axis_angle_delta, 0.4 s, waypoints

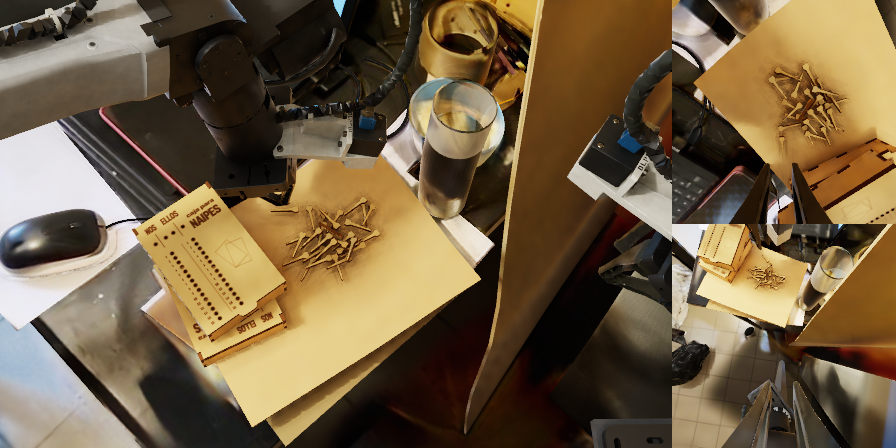R 114 -264 220, 29 40 -87, 82 -58 0, 24. L 245 1 95, -3 -20 -98, -100 2 3, 21. Camera -106 -52 748, 43 0 -90, 0 -100 0

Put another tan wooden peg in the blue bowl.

right position: 0.0 0.0 0.0; rotation: -0.68 0.15 0.71 0.1; gripper: 2.4
left position: -0.3 1.4 0.4; rotation: 0.81 -0.21 0.54 3.7; gripper: 2.3
